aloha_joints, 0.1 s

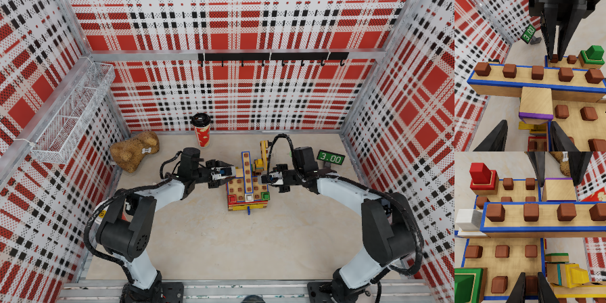R joints 17 95 59 -12 -38 -77, 366 -85 142, 32 74 -59, 84 7 54, 13. L joints -19 100 55 15 45 57, 383 42 168, 34 -87 -35, -84 -11 -53, 44. Camera -122 57 899, 64 0 -77, -1 -100 -1
[-0.336, 1.739, 0.965, 0.253, 0.788, 0.993, 0.47, 0.290, 1.666, 1.022, -0.204, -0.660, -1.350, 0.15]

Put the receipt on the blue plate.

[-0.280, 1.624, 0.975, 0.068, 0.834, 1.079, 0.47, 0.291, 1.668, 1.023, -0.202, -0.672, -1.353, 0.00]
